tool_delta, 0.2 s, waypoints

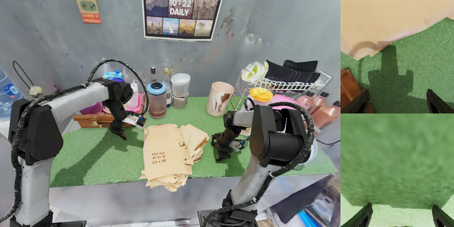R 264 623 394, -17 99 0, 3 1 -100, 85. L -176 513 426, 23 97 -7, -31 1 -95, 80. Camera 637, 3 67 74, 100 -4 0

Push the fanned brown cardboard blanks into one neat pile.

R500505500498499501499 L503503502497502500499
